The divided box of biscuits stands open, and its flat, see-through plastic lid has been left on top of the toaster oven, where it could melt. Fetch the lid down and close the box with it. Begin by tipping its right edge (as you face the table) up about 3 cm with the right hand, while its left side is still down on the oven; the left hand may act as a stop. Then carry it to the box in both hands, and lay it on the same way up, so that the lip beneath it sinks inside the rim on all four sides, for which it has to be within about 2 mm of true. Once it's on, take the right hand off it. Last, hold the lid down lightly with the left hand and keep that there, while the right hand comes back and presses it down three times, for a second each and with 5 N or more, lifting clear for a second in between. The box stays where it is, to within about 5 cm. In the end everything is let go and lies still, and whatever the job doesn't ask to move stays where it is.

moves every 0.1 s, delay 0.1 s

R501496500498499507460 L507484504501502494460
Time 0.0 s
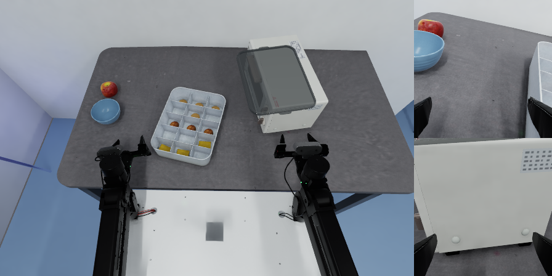C560 R575690359500519598600500500092 L423695360496528596598483509091

R502491500496499513460 L513469509502504488460
R503484501494497522460 L524445520505506480462
R503482502492496527478 L532433529506508474481
R504483502492496528490 L537433538504508472493
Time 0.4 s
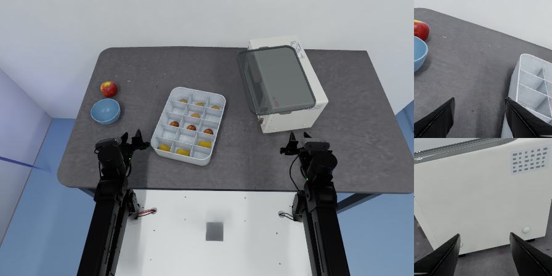C560 R578686360494526596597522500040 L431681366509528596593463502042

R503483502492495527500 L539438542502508471500
R504485502492496526500 L543448546500508472500
R504485503493496525500 L546454548500509472500
R505487503494496523500 L551463550498509473500
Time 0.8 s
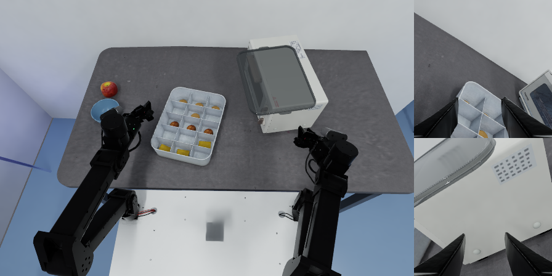C560 R581680361482532593585553499039 L446663383527524593575434495041

R506486504494496522500 L555469550497509474500
R506487504494496522500 L559478549496509476500
R506487504494497522500 L561484547496509476500
R506488504494497522500 L564492544495509477500
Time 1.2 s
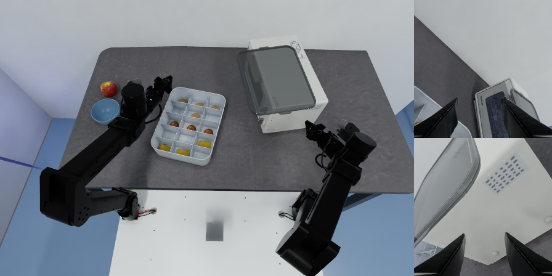C560 R584676363470532590567574496039 L468657401544520588552415493041

R506488504494497522500 L566497542494509478500
R505489504493497522500 L568505537493509479500
R505490505493497523500 L569510534492508480500
R504490506493497524500 L569518529492508482500
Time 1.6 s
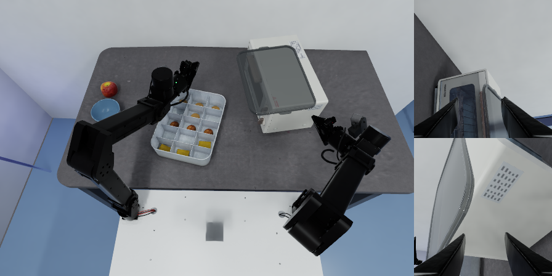C560 R587673365459530586545589490039 L493660416557516581529404498041

R503490506492497526500 L569521525492508482500
R501491506493497524500 L558522519493507486500
R500493505494497522500 L548519514494506488500
R499494504496498514500 L533512510497504492500
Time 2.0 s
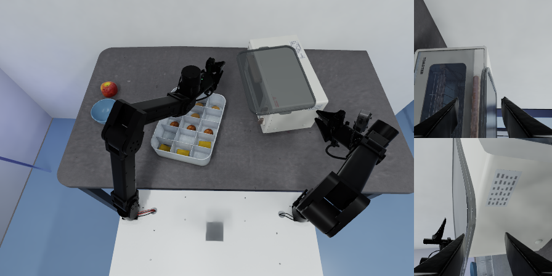C560 R588671368449524582518597482039 L515669423566513574512401507041

R499495503499499506500 L524509507498503494500
R499496502 L514504504499502497500
R500497501 L507502502
L504501501
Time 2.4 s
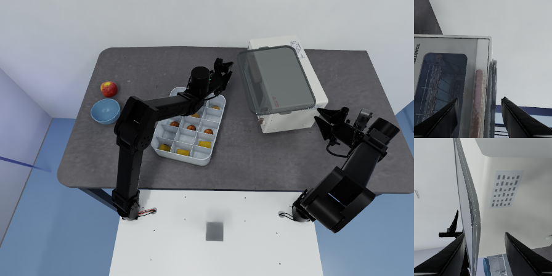C560 R588670368447523582513597481039 L520671425568511573507401509041

L503502501
L503502501
L503502501
L503502501
L504502501
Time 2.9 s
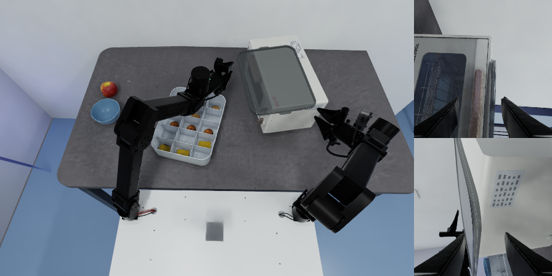C560 R588670368447523582513597482039 L520671425568511573507401509041

L503501500
hold
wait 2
R497500504499498501494 L506498504500500500494
R495500509499497501494 L510496509500500500494
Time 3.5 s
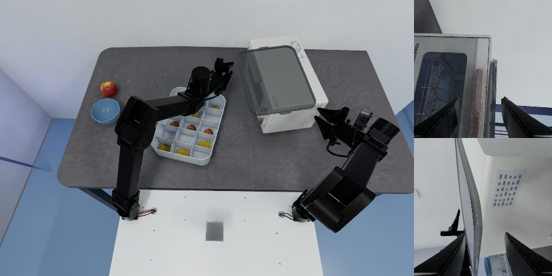C560 R587670369446522581513597482036 L521671426568510573506401508039

R492500514499496501500 L512498513
R493500517499495500500 L512502514
R496500515 L510504512
R497501512 L508505509
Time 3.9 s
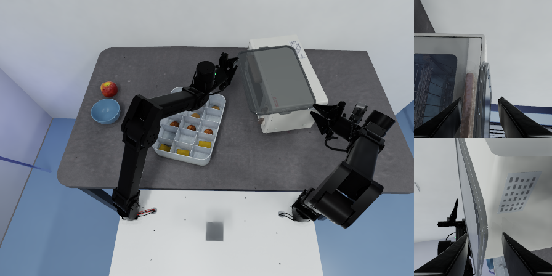C560 R584669374440522577512597481033 L526669430569510572506400507036

R499501508 L504504506
R500502506 L502504504
R500503503 L501504503
R500503502 L500504502
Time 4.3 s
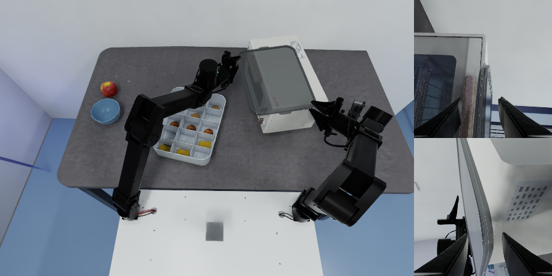C560 R584669376440522577513598482033 L528669431569510572506400508036

R500504501 L500504501
R500504501 L500504501
R500504500 L499504501
R501503500 L499503501
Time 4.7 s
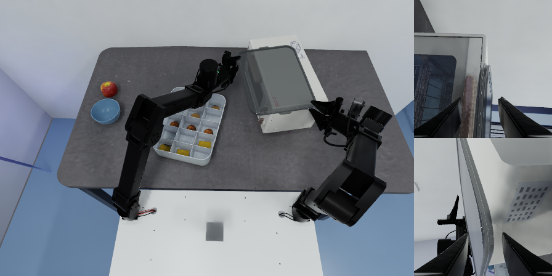C560 R584669376441522577513597482033 L528670431569510572506401508036

R501503501 L499504501
R501503500 L499504501
R501503500 L499503501
R501503500 L499503501
R501503501 L499504501
R501503501 L499504501
R501502501 L499503501
R501502500 L499503501
R500502500 L499504501
R500502500500501500468 L499503501
R500502501500501500468 L499503501
R501502501500500500481 L499504501
R501504501498501500489 L499504501
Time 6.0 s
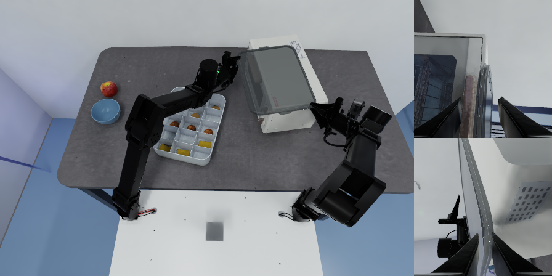C560 R584669376440521577513598483013 L528670431569510572506401508036

R501504500498501500489 L499504501
R501503500498501499489 L499503501
R500494501497501495490 L499503501
R499485501496502491490 L500504501
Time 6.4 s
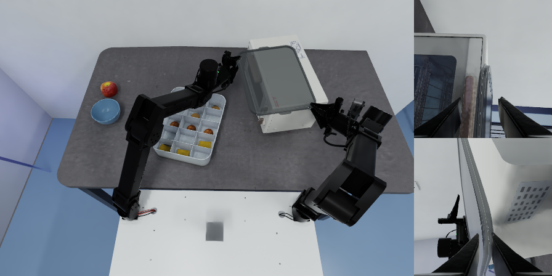C560 R584668376440523577514597482012 L528670432569510572506401508036

R497480501495502489490 L500503501
R497480500495501488490 L500503501
R499489500496501492490 L499502501
R500499499497501496490 L500502501
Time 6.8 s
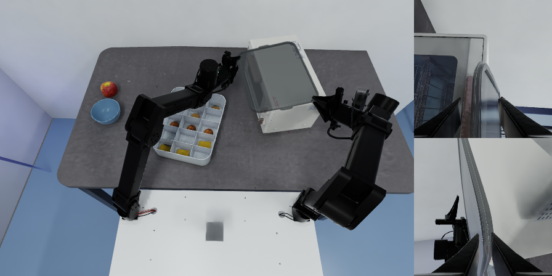C560 R583660377444533576527594478012 L528670432569510572507401508036

R500504499 L500502501
R500504500 L500502501
R501503500 L500502501
R501503500 L499502501
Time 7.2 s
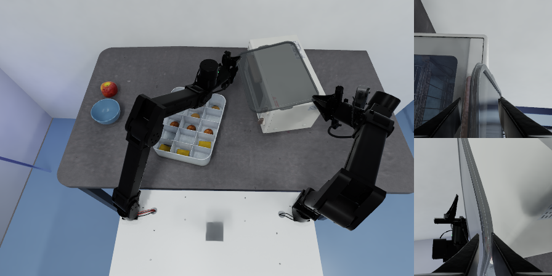C560 R583660376444534576527594478012 L528670432569510572507401508036

R501503500 L499502500
R501504500
R501504500
R501503500
R501503500
R501504500
R501504500
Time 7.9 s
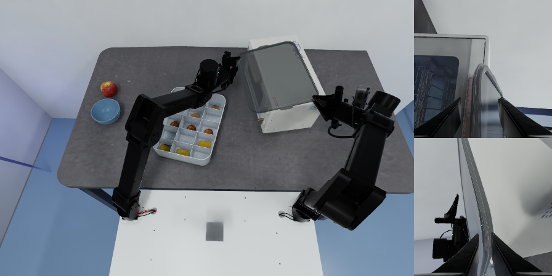C560 R583660376444534576527594478012 L528670432568511572507401509036

R501504500
R501503500
R501503500 L500499500500500500464
R501504501 L500499500500500500464
R501504501 L500500500500500500478
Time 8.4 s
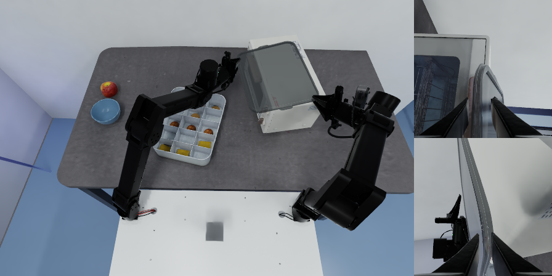C560 R583660376444534576527594478012 L527670432568511572507401509014

R501503501 L500500500500500500487
R502503500 L500500500500500500487
R502503500 L500500500500500500487
R502503500499501503490 L501493500501500503490
R502504500500501506490 L500486500501501506490
R502503500501501508490 L500481500502500509490
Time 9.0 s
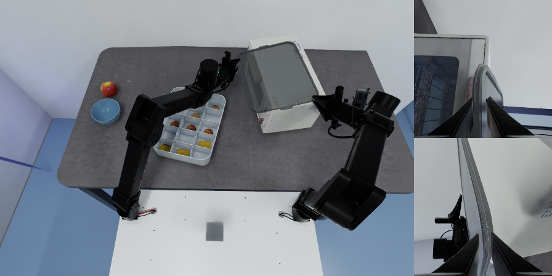C560 R583660376444532576523594477012 L528670432568513572510401509013

R502501501503500509490 L499477500502500509490
R502499501504500508490 L500474500503500509490
R502498501504499508490 L500474500503500509490
R501497501503499505490 L500482500502500505490
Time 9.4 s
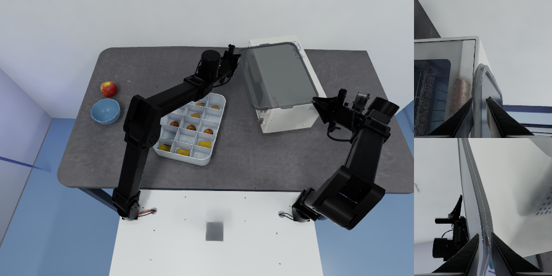C560 R583661376441524577512597479012 L528663432567520572522403507013

R500497501 L499489500502500502490
L499494500
L499494500
L499494499
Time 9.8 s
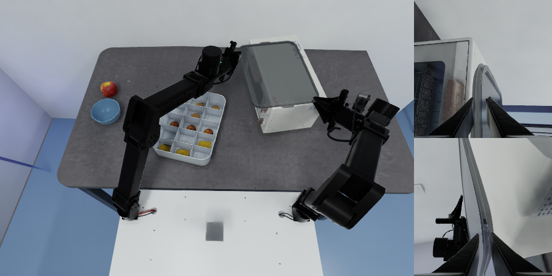C560 R583661376440522577510597479012 L528662432566521572523403507013

L499494499
L499494500
L500494500
L500494500
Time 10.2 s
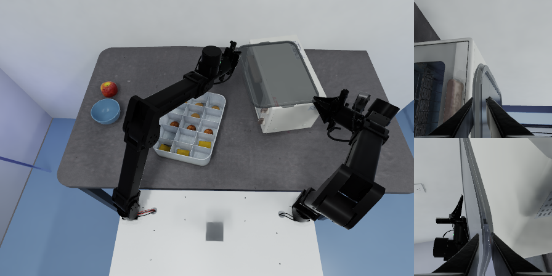C560 R583661376440522577510597480012 L528662432566521572523403507013

L500494500
L500494500
L500494500
L499495500
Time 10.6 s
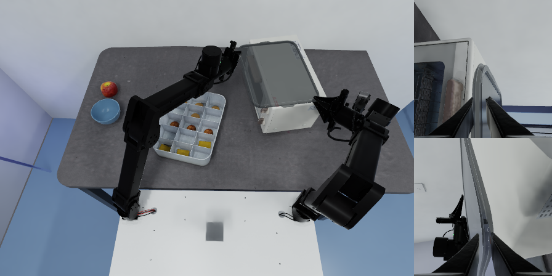C560 R584661376440522577510598481012 L528661432566521572523403507013

L499496500
L499496500
L499496500
L499497500
L500497500
L499497500
L499497500
L500497500
L499497500
L499497500
R491500498500501500490 L493497499501501500490
R483499496 L486498499500502500490
R470498494500503500490 L474497499501503499490
